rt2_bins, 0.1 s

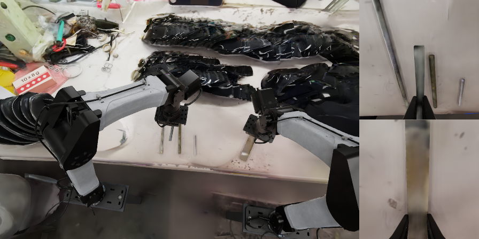R 302 -234 18, 22 -10 -97, -35 -93 1, 26. L 272 77 68, 0 0 -100, -1 -100 0, 9. Camera -1 3 733, 40 7 -91, 15 -99 -1

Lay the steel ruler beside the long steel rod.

0 127 128 128 128 129 128 218 123 119 125 128 128 132 255
